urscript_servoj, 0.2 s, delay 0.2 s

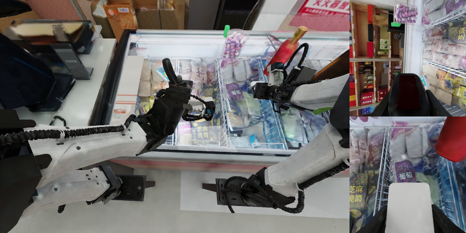R joints -23 113 51 14 -18 -17, 434 -362 3, 72 3 -70, 1 -100 -2, 60. L joints -47 84 30 34 -27 71, 323 -10 137, 90 -31 -31, -34 -5 -94, 43. Camera 23 10 545, 42 3 -90, 4 -100 -2
servoj([-0.4064, 1.9660, 0.8936, 0.2485, -0.3139, -0.2918]) # right
rq_move(92) # right
servoj([-0.8280, 1.4720, 0.5200, 0.5962, -0.4648, 1.2446]) # left
rq_move(137) # left

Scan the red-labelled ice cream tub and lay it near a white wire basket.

servoj([-0.4075, 1.9825, 0.9105, 0.2530, -0.2896, -0.2943]) # right
rq_move(102) # right
servoj([-0.8291, 1.4704, 0.5177, 0.5809, -0.4744, 1.2507]) # left
rq_move(202) # left
